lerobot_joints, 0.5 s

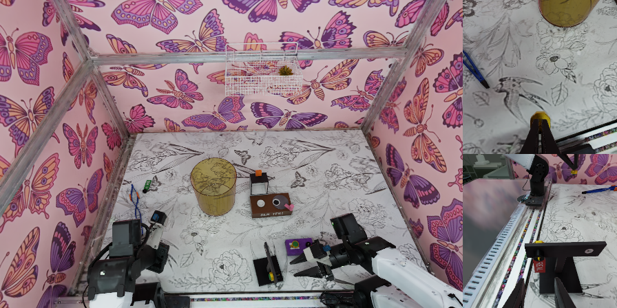R joints 17 54 15 -30 -70 -66, 85 -110 118, -17 93 -32, 99 17 -2, 29. L joints 4 28 36 -69 11 19, 141 282 145, 50 -16 -85, -31 -95 0, 3. Camera -117 66 887, 64 0 -77, -2 -100 -2
{"right_j1.pos": 17.2, "right_j2.pos": 53.7, "right_j3.pos": 15.4, "right_j4.pos": -30.4, "right_j5.pos": -69.7, "right_j6.pos": -66.3, "right_grip.pos": 31, "left_j1.pos": 4.5, "left_j2.pos": 28.2, "left_j3.pos": 36.4, "left_j4.pos": -68.6, "left_j5.pos": 10.9, "left_j6.pos": 19.5, "left_grip.pos": 3}

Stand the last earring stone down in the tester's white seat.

{"right_j1.pos": 17.2, "right_j2.pos": 53.7, "right_j3.pos": 15.4, "right_j4.pos": -30.4, "right_j5.pos": -69.7, "right_j6.pos": -66.3, "right_grip.pos": 32, "left_j1.pos": -35.0, "left_j2.pos": 37.5, "left_j3.pos": 45.8, "left_j4.pos": -67.5, "left_j5.pos": -11.9, "left_j6.pos": -18.5, "left_grip.pos": 0}
